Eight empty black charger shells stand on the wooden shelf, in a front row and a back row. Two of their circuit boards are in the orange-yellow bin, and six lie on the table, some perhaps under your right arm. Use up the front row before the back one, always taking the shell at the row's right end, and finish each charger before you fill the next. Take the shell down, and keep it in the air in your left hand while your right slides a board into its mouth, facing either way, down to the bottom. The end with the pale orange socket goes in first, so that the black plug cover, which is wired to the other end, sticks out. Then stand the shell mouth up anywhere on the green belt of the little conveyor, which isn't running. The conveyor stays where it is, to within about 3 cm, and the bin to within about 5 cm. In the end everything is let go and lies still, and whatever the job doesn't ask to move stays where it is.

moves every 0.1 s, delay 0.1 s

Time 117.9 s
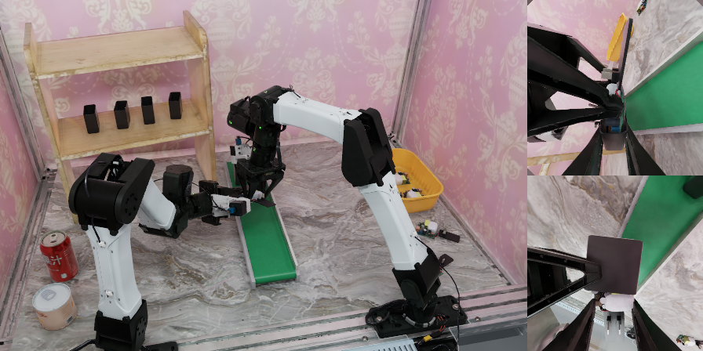C535 R498682482485598490581518555048 L489684488575524562505591458028

R493504505503511497500
R492504505502510497500
R493503504501507498500
R497502501501504499500
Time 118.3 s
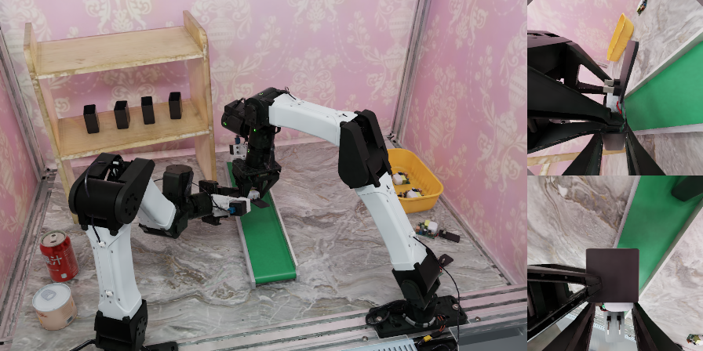C535 R495683484486599494586515548048 L489684488575524562505591458028

hold
hold
hold
R500500499501500499514
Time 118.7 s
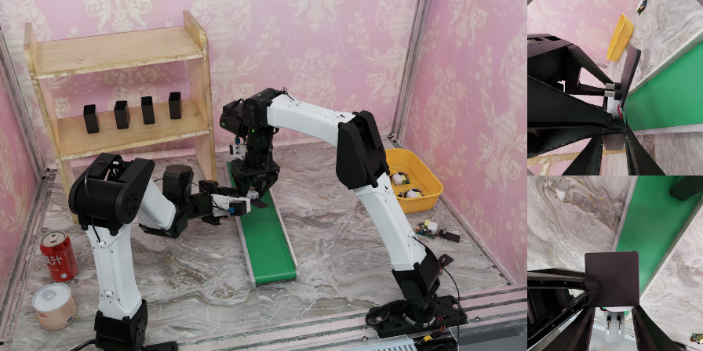C535 R495683484486599494587515547048 L489684488575524562505591458028

R500500499501500499507
hold
R498500499
hold
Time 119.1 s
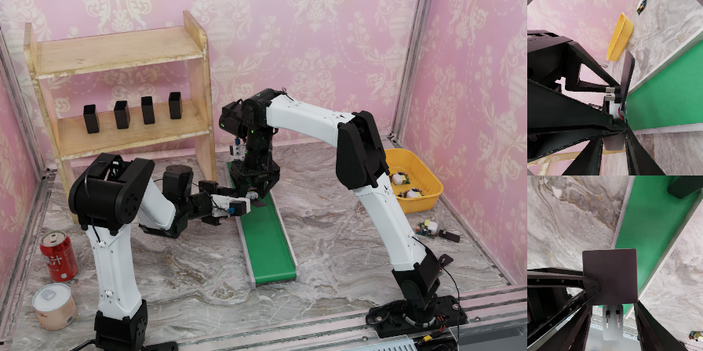C535 R496684483488599495587513547055 L488685488574525562505591458028

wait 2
R501498499501500502500
R502497498502500503500
R503493497504500505500 L501498500
R503486497506500506500 L501498500
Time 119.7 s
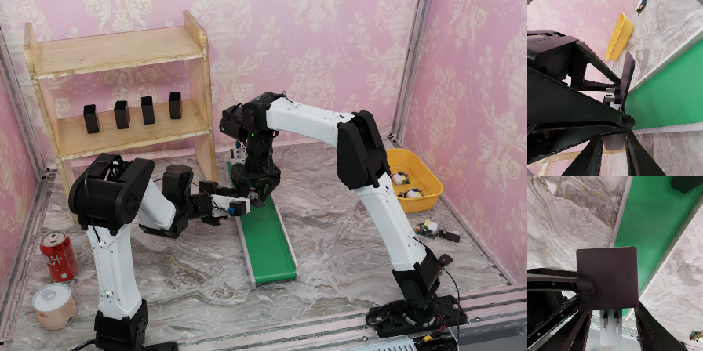C535 R497686482488599494587513547055 L488685488574525562505590458028

R503482497506500507500 L501498500
R502482498507500507500
R501487500505500505500
R500491501504500503500
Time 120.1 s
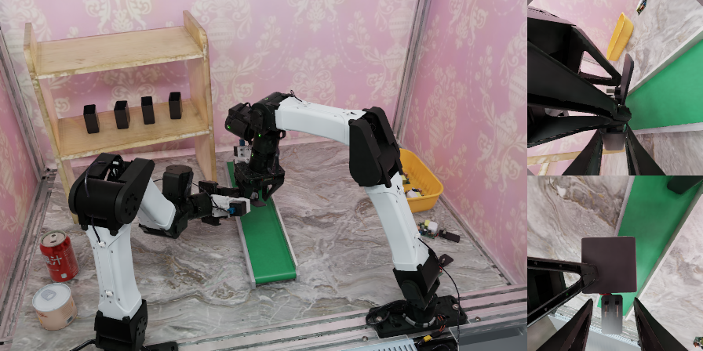C535 R498683481482598499586516548055 L488685488574525562505591458028

R499493502503500502500
R501494501
R503494500
R503494500
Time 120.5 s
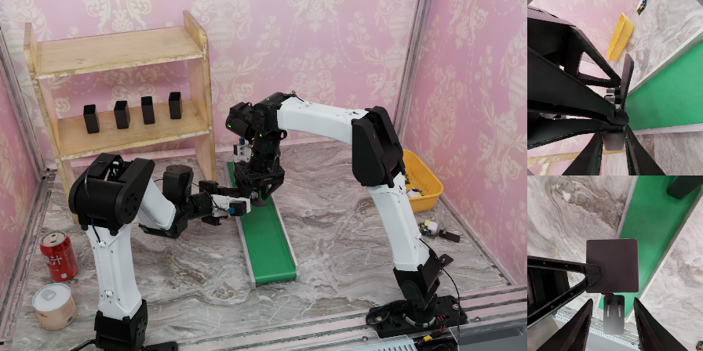C535 R497683481481598500586517548055 L489685488574524562505591458028

R503494500
R502495501
R501498500
hold
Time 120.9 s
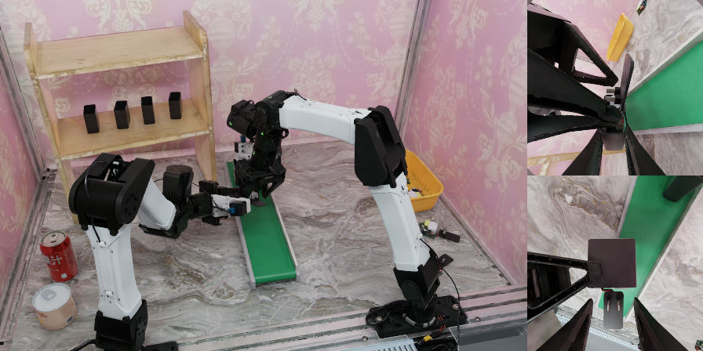C535 R497681481480598501586517548055 L489685488575524562505591458028

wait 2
R501501500499500500494
R500500500499500500494
R500500500499500500488
R500501500499500500488
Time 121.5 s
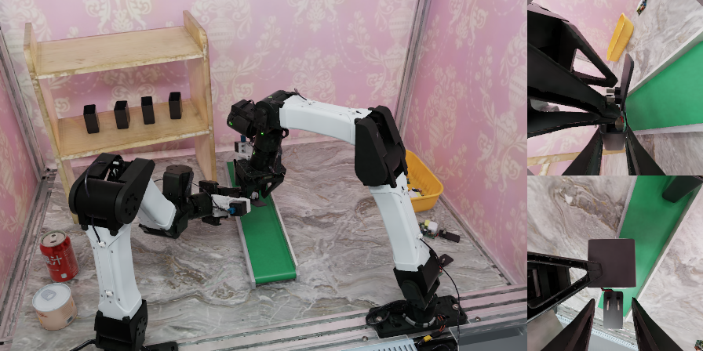C535 R497681481481598501586516548043 L489685488575524562505591458028

R500500500499500500488
R500500500500500500491
R500500500500500500495
hold
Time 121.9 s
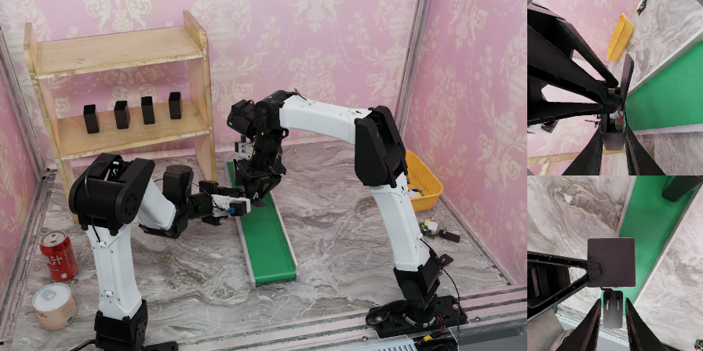C535 R498681481481598501586516548031 L489685488575524562505591458028

hold
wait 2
R497502504504501502500
R494505508508502505500
R492507512512502507500
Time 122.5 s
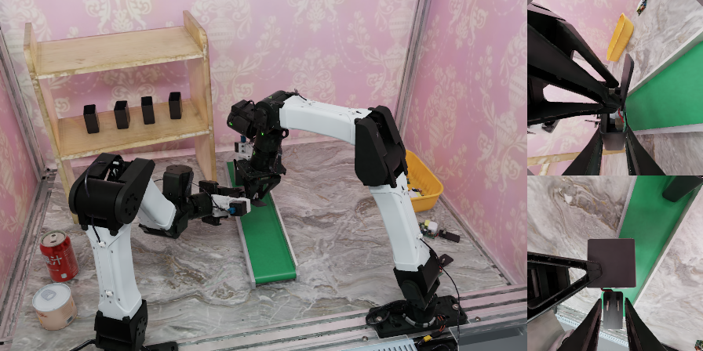C535 R498683481480598502586516548031 L489685488575524562505591458028

R489504515516503509500
R487497514514502508500
R488494512511502507500
R494479512507503505500
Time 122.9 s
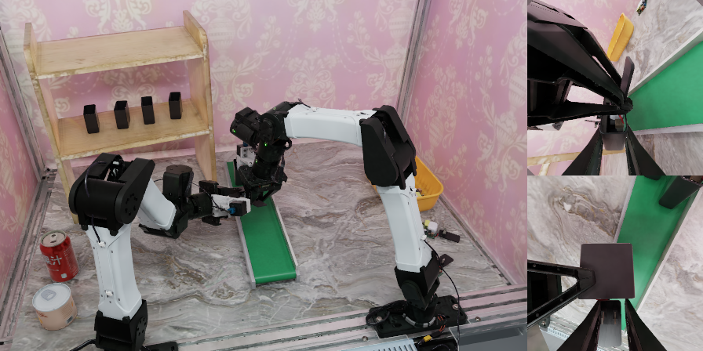C535 R496684483475596512586516548031 L489685488575524562505591458028

R502467510505505502500
R506458509504506501500
R518465511504512500500
R534481513502517497500
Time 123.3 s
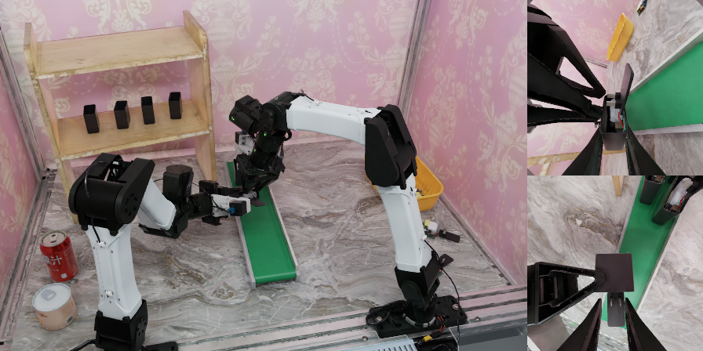C535 R497674486473595517588517544031 L489684488575524562505591458028

R546496515501522495500 L500500503498494494500
R550504517501525495500 L500500505496489488500
R548507517502525495500 L499502506494484484500
R546506518503525496500 L496509507491481482500
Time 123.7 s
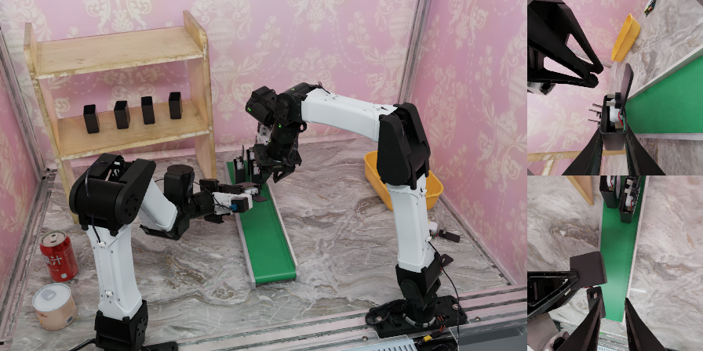C535 R510675489481596521596513526031 L490682488573518566515590459028

R544504520504525497500 L494511509490479481500
R544503521504525497500 L493509510490477480500
R543503521505525497500 L492507511491476480500
R543504521505524497500 L490506511491476479500
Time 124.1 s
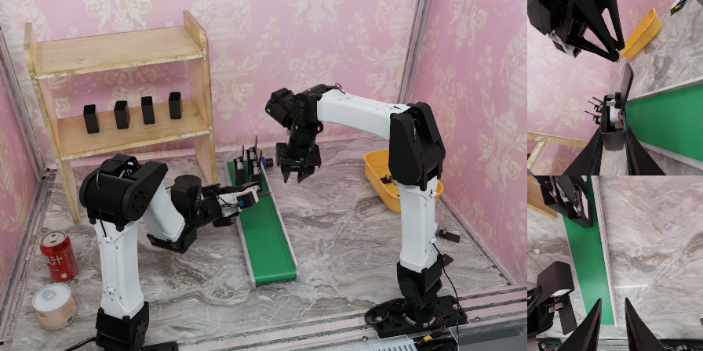C535 R523676494490596525600509502031 L492683490563512576538581456028

R544505520504524496500 L488507511490476479500
R545504520504524496500 L487509511490475479500
R545504520505525496500 L487510510490475480500
R546505518504525496500 L487512510490475480500
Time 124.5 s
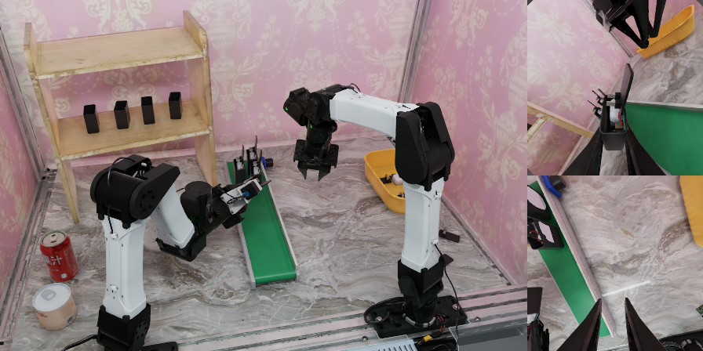C535 R537679499500596527598506479031 L492682492549507587562567459028

R545504518504524496500 L486511511490475480500
R545504519504524495500 L487509512491475480500
R546505518504524495500 L487507512492475479500
R546506517504524495500 L487508512491475480500
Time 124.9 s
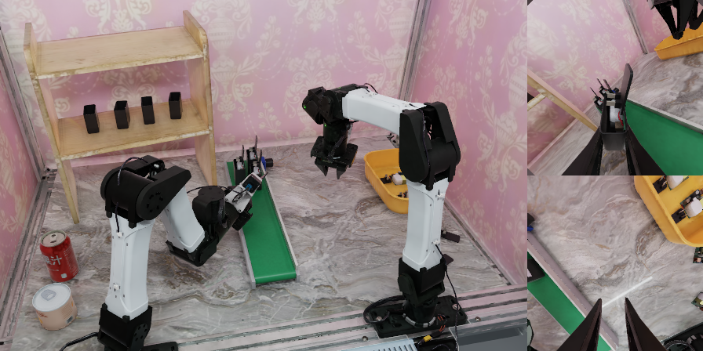C535 R550680505509596527590504456031 L492682494533505594581550469028

R547508516503524494500 L487513510490475481500
R547509516503524494500 L487516510489475482500
R547510517502524494500 L487519509488475482500
R547513517501524493500 L486521508487475483500
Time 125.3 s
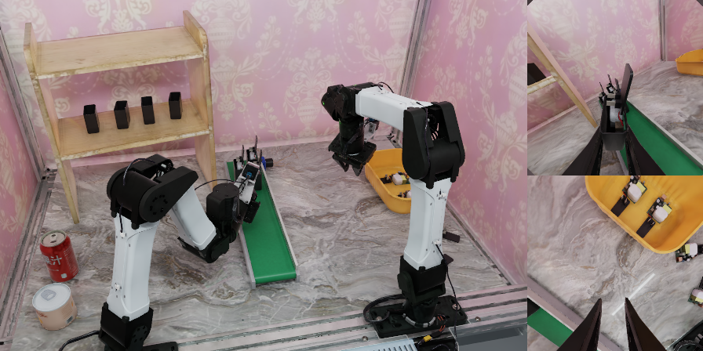C535 R563680509518595527577504436031 L492680496515506599594529484028

R547514517501524493500 L486522507487476483500
R546512518501524493500 L486524506487476484500
R546508520502524493500 L487524508487477485500
R546506520502524493500 L488525511488478487500
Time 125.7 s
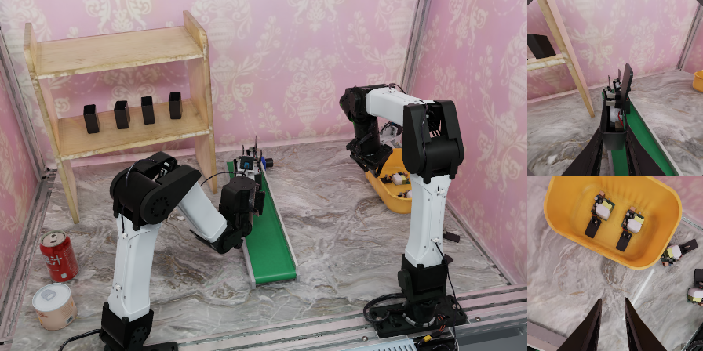C535 R579684515528594520557501418031 L491680500496513599600505503028

R546507518502523493500 L490528520490484493500
R545508515501523493500 L492533528491489499500
R541508512500520494500 L493535529492493503500
R536507510499518494500 L492532529493495504500
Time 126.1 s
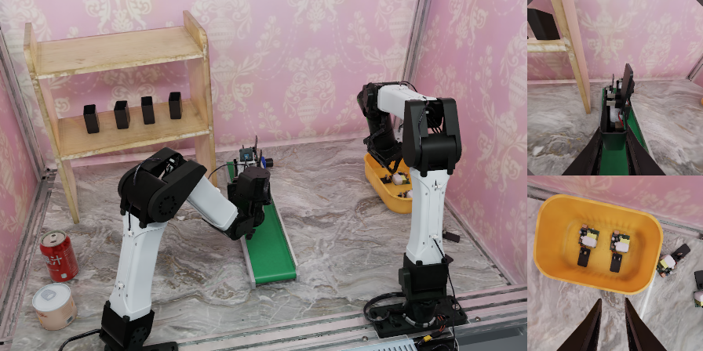C535 R590685520534593516539502408031 L492683507489518598599497511028

R530507507499514494500 L492529523495496504500
R526507506498512494500 L494528519496498504500
R522509504498508495500 L494530514496499504500
R520510504498505495500 L494528511496499504500
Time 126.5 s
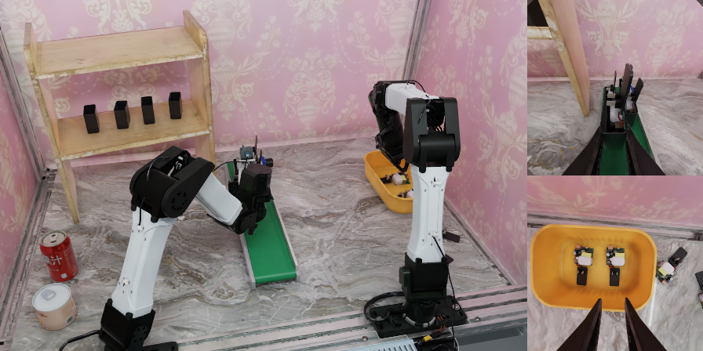C535 R596686523537592513528502404031 L491688513487520597599498514028

R517511502498503496500 L494524509497499504500
R514512503498501496500 L495521507498499503500
R511512503498501496500 L495518506499499503500
R510515502497500496500 L494519505498499503500
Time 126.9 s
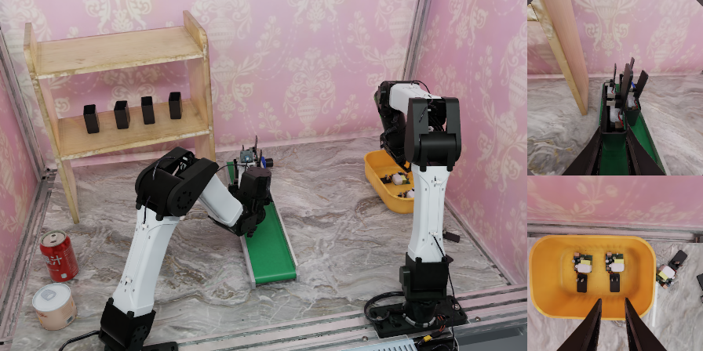C535 R599687524537592513526503403031 L491691514488521597599498513028

R510517501496500496500 L494520504498498503500
R510520499496500496500 L494521504498498503500
R510521499496500496500 L494523503498498504500
R509518499496499496500 L494521503498498504500
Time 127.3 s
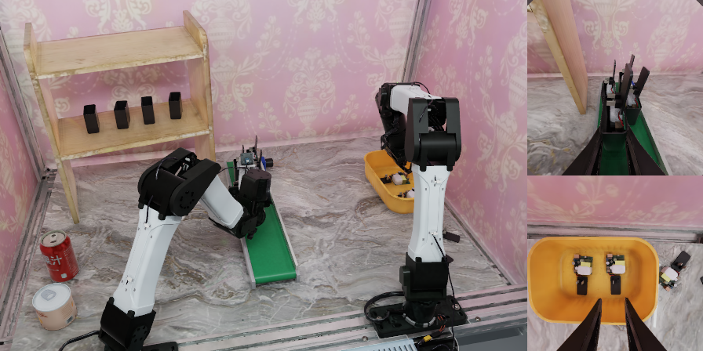C535 R600689524538592513525503403031 L491693514488521597599498513028

R508514500497499496500 L494517503498498504500
R507511499497499496500 L493514503499498503500
R507511498496500496500 L493513502499498503500
R507510498496500496500 L493514502498498503500
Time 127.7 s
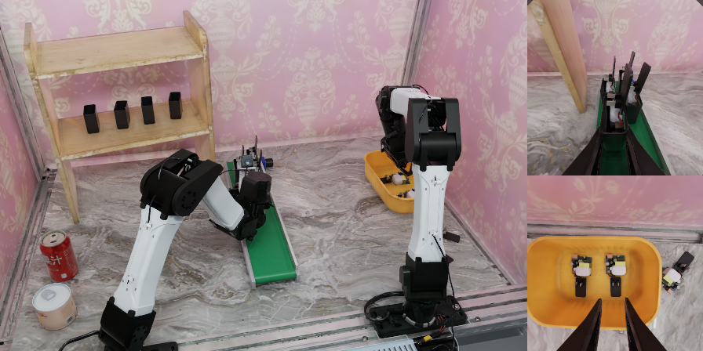C535 R600690524538592513526503403031 L491694515488520597599498513028

R507510498496500496500 L493515502498498504500
R506508498497500497500 L493514502498498504500
R505505499498500498500 L495509501498499503500
R503502499 L496503501
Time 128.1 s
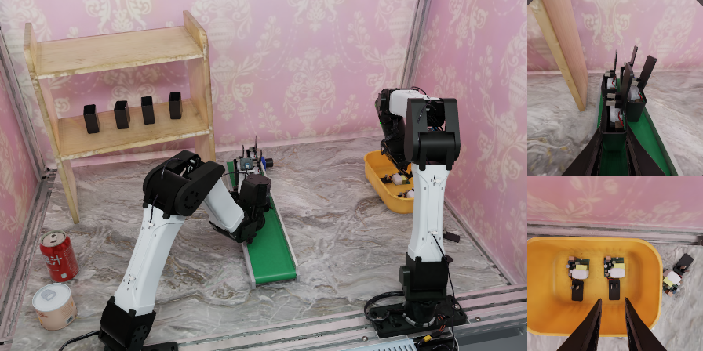C535 R602692524540591511526500403031 L490697515487521597599499514028

R502501500 L497503500
L498503499
L499503499
L499503499
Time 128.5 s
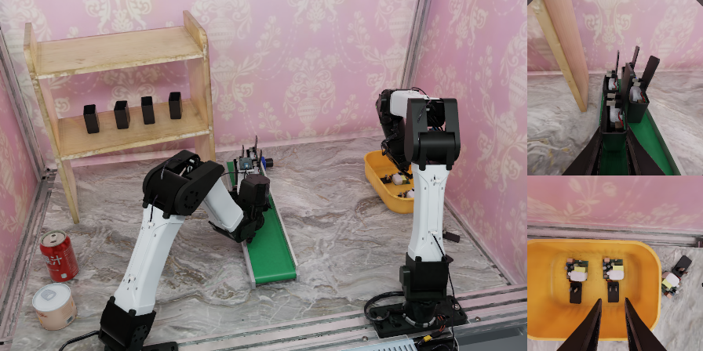C535 R602692524541591510526499403031 L490697515486521597599500514028

L499503499
L499503499
L499503499
L499502499
L499503499
L499503499
L499502499
L499503499
L500502499
L500502499
L500502499
L499503499
R502513501500500500533 L499502499499500501519
R505526502500500500533 L500502499499500501519
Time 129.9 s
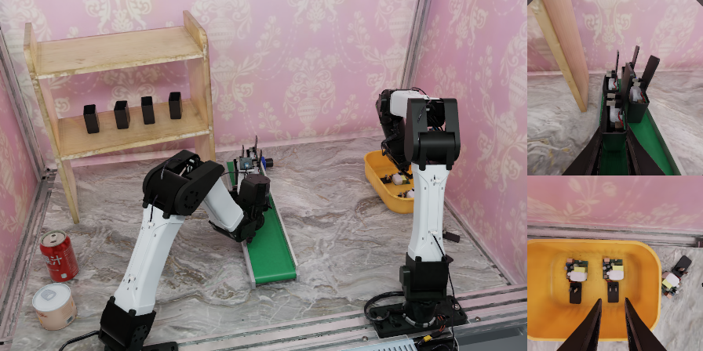C535 R602693524541591510526500403046 L490697515486522596599501514033

R506533501499501500517 L500500499501500500512
R506533503 L501495501503500498500
R504522506 L502479497504500498500
R503515507503500500500 L503465493504500498500
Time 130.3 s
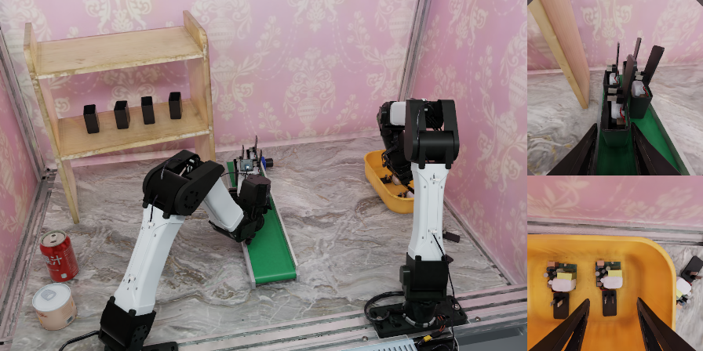C535 R604704523541591507524496403064 L489699515485524596599503514045

R502511506503499500500 L503452490503500498500
R502510504 L503439489504501497500
R502510503 L503437488504501497500
R501509503 L503445487503502498500
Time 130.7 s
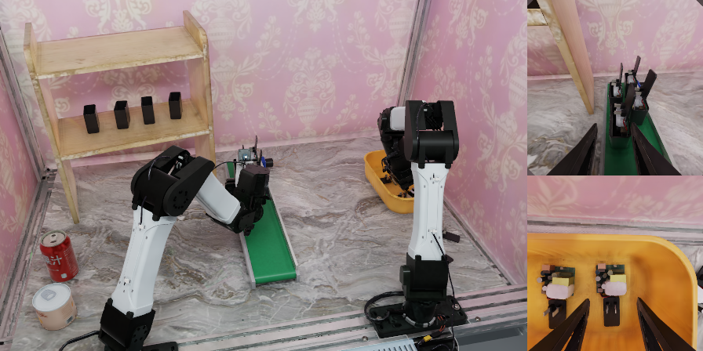C535 R605707524541591509525499403064 L488682512485521596599501515045

R501509502 L492457490
R501510501 L481462494
R501507501 L484474496
R501508501 L478476500
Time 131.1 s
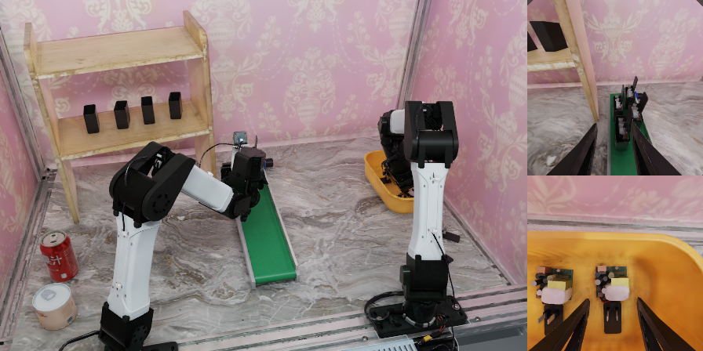C535 R606709525541591509525499403064 L484673511484521596599501516045

R501508501 L476478502501504500500
R501509500 L470475502501505500500
R501510500 L467468503503505499500
R501507500 L470464503503506498500
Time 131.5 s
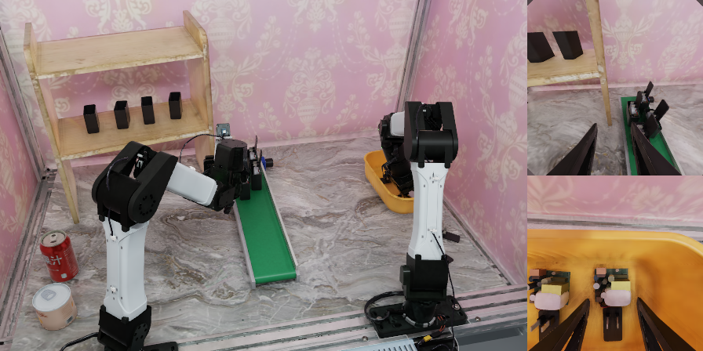C535 R606711525541591509525499403064 L472669512483522596598502517045

R500504501 L472465503503507499500
R499502500 L473468502502507499500
L473471502502507500500
R499502499 L474472504502507500500
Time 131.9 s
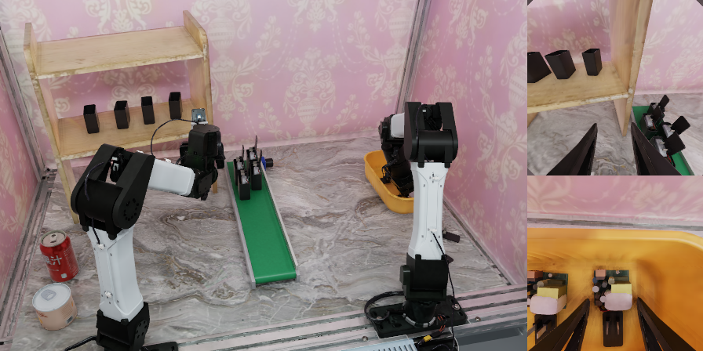C535 R606712525541591510525499403064 L459660513482520596598502518045

L474471506502507499500
L478471514503507499500
L483468521504508499500
L493468526505508499500
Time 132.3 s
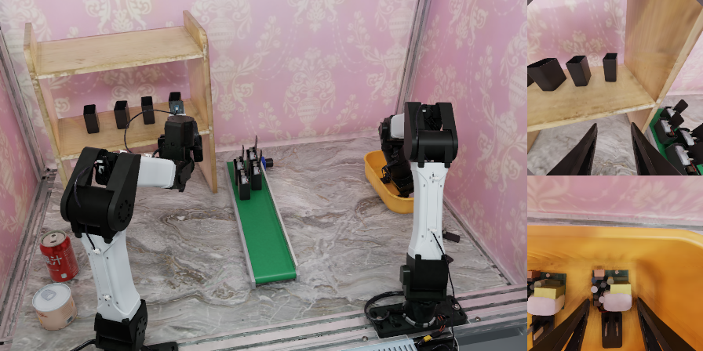C535 R606713525541591509525499403064 L447656516483522596598502517045

L500477529504508499500
L506490527502507499500
L507496524501506500500
L506493519502505500500
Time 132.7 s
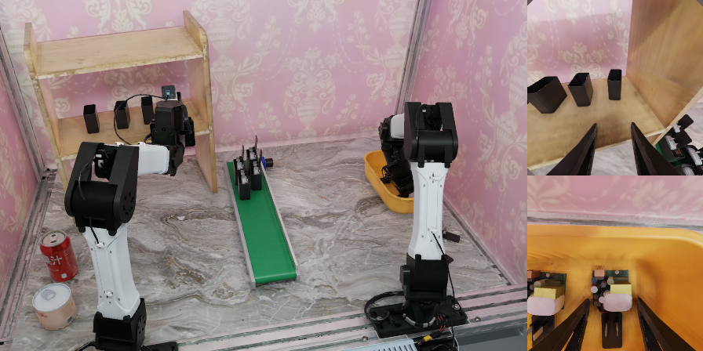C535 R606713525541591510525499403064 L445654525486521597599501514045

L506488517503504499500
L505486515504504499500
L505487514504504499500
L505489511503503499500
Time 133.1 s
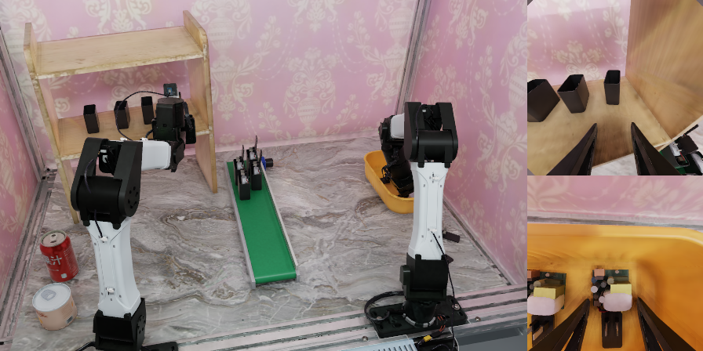C535 R606713525541591510525499403064 L445653528487521597599501513045

L505489511503503499500
L505488511503503499500
L504488512504503499500
L504489512503503499500
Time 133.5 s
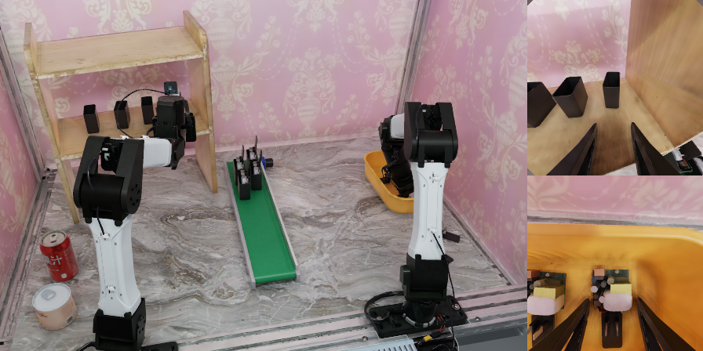C535 R606713525541591510525499403064 L445653531486521597599501514045

L504490510503503499500
L505489507503503499500
L505488505504503499500
L505488505504503499500
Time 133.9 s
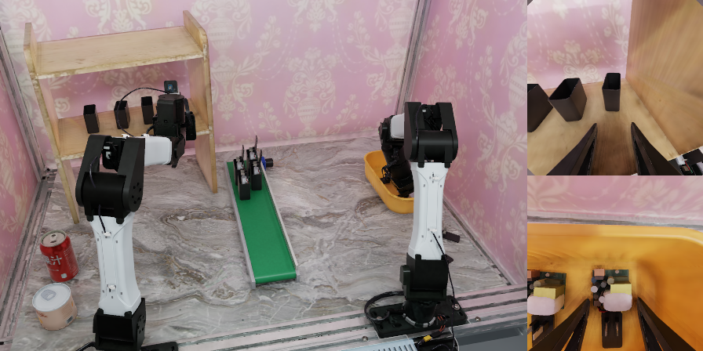C535 R606713525541591510525499403064 L445653532486522597599501514045

L505488505504504499500
L505488505504503499500
L504489504504503499500
L503492503503502500500
L503495502
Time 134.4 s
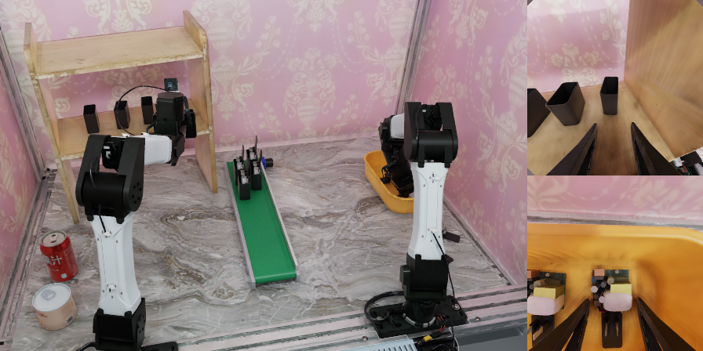C535 R606713525541591510525499403064 L446651533489520597599500511045

L501497501
L500498500
hold
hold
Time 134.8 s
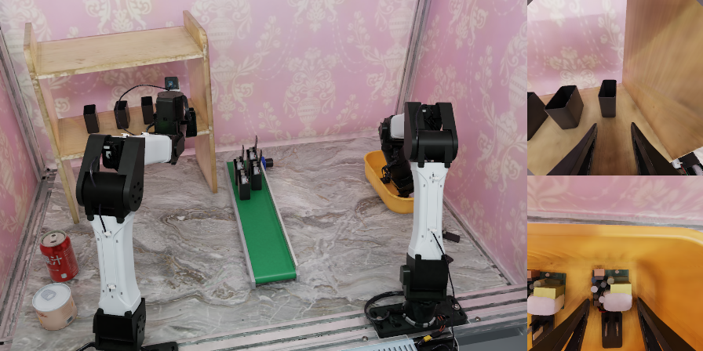C535 R606713525541591510525499403064 L446651533490518598599501510045

hold
hold
R500499500500501500494 L496500507500498500511
R500499500500501500494 L492499514500496500511
R500499500500501500488 L490500518500495500506
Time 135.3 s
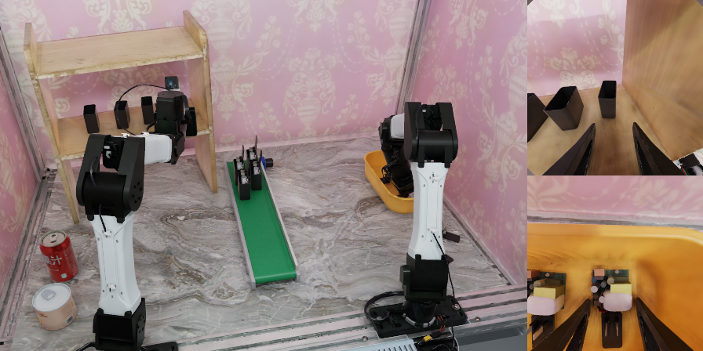C535 R606713525541591510525499403058 L446650535489517598599500511055

R500500500500500500488 L489503518498495500500
R501499500500500500488 L491506514497495500500
R500499500500500500488 L493506512497496500500
R500500500500500500494 L494508509497496500500
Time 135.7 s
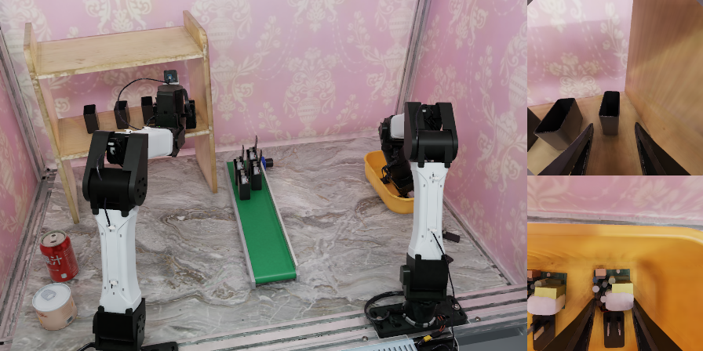C535 R606713525541591510525499403049 L444648541487516598599500513056

R500500500500500500494 L495508508497497500500
R500500500500500500494 L495508507497497500500
R500499500500500500504 L495508507497497500500
L495507508497498500500
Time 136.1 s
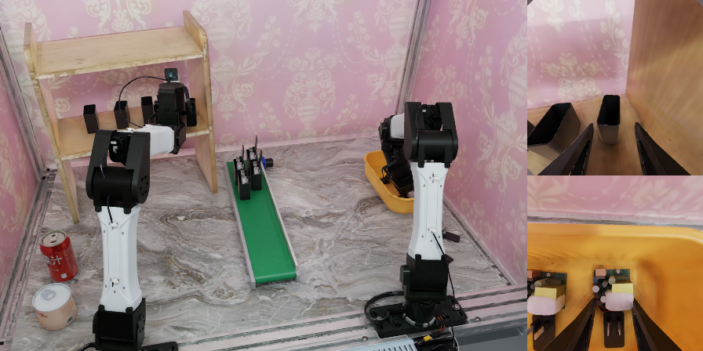C535 R606713525541591510525499403049 L444649544486516598599500514056

L495508508497498500500
R500485500 L495508505497498500500
R500471500 L497509502497498500500
R500461501 L498508500497498500500
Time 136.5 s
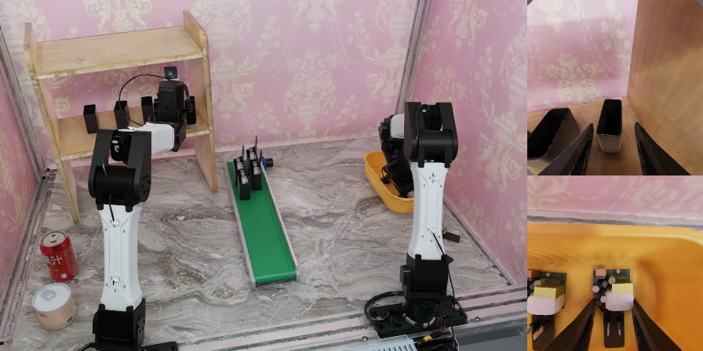C535 R606712524541591507525497403049 L443649546486516598599500514056

R500463504 L498507500497498500500
R500463503503500500500 L498507500497498500500
R500466501 L498507500497498500500
R501467502 L498507500
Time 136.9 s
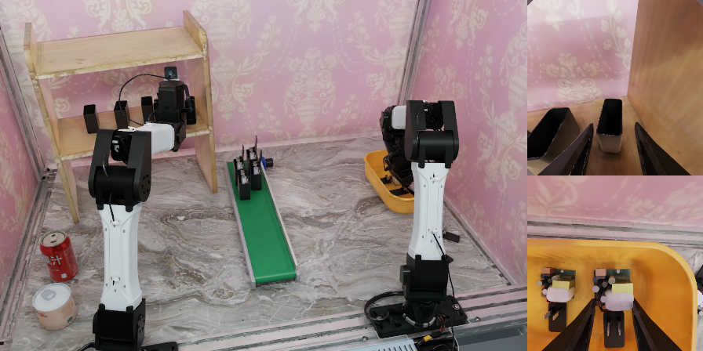C535 R606704524540591506525496403049 L443649546485517597599501515056

R501468502504500500500 L499505500
R501470502504500499500 L500502500
R501473502504500499500 L500500500
R501474504504500499500
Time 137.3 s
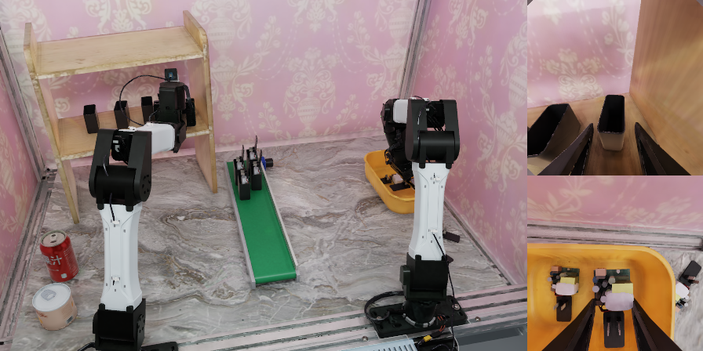C535 R606700524540591506525495403049 L442651546484519597599501516056

R501475504504500499500
R501474504505500499500
R501476504505500499500
R501479504505500499500
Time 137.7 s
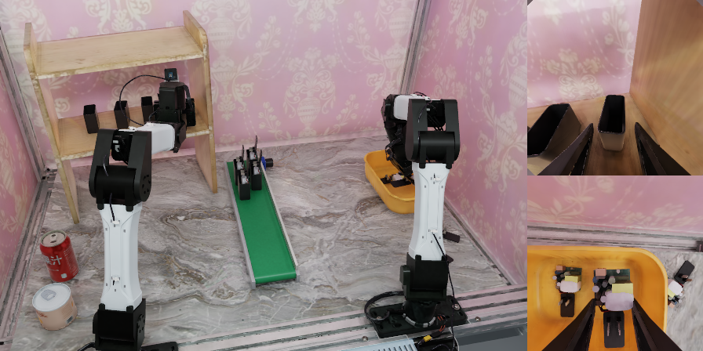C535 R606697524540591506525495403049 L442651546484519597599501516056

R501481505505500499500
R502482505505500499500
R502483505505500499500
R502485505505500499500
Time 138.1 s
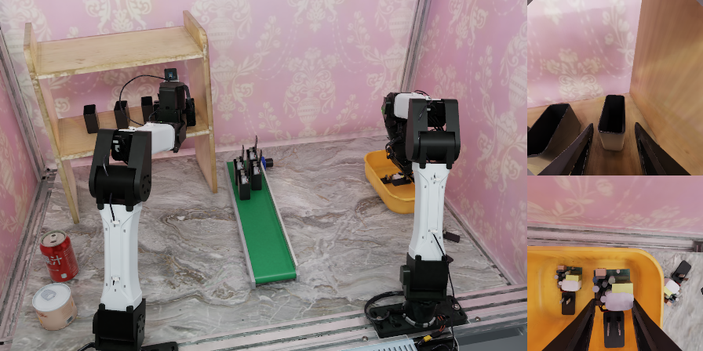C535 R606695524540591507525496403049 L442651546484519597599501516056

R501490503503500499500
R501496502
hold
R501502500
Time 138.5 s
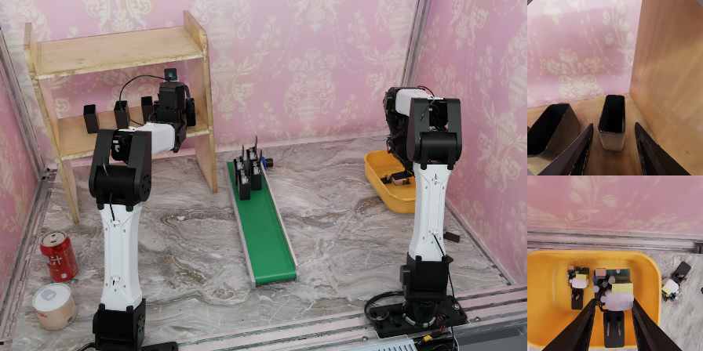C535 R606692525540591510525499403049 L442651546484519597599501516056

R501502499
R501502500
R501502500
R501502500
R501503500
R500503500
